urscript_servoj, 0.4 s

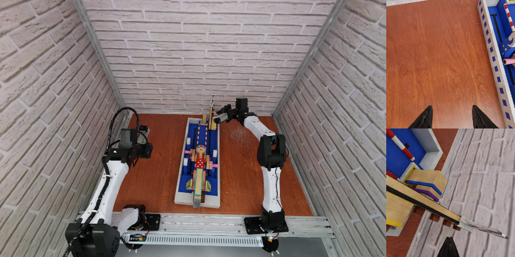R joints 6 134 114 -14 -34 -107, 605 -103 170, 58 68 -46, 36 30 89, 0. L joints 0 61 58 -46 7 8, 299 286 213, 63 -12 -77, -18 -98 1, 46. Camera -118 50 890, 63 1 -78, 2 -100 1
servoj([0.0999, 2.3302, 1.9954, -0.2506, -0.5975, -1.8604]) # right
rq_move(255) # right
servoj([0.0029, 1.0706, 1.0039, -0.8044, 0.1223, 0.1328]) # left
rq_move(125) # left

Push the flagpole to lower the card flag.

servoj([0.1397, 2.5234, 2.2155, -0.2658, -0.5657, -1.8426]) # right
rq_move(122) # left
